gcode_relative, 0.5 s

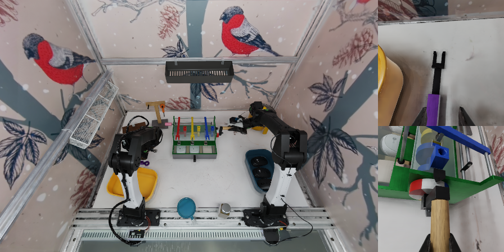R 447 -189 138, 23 74 -64, 94 0 34, 18. L 309 379 55, -7 72 -70, 100 1 -10, 35. Camera -150 55 848, 66 1 -75, 0 -100 -1

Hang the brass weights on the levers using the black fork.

T1 G91 G1 X0.0 Y0.0 Z0.0 A0.0 B0.0 C0.0 S4.3
T2 G91 G1 X0.0 Y-0.2 Z0.1 A-0.1 B0.0 C0.1 S36.2
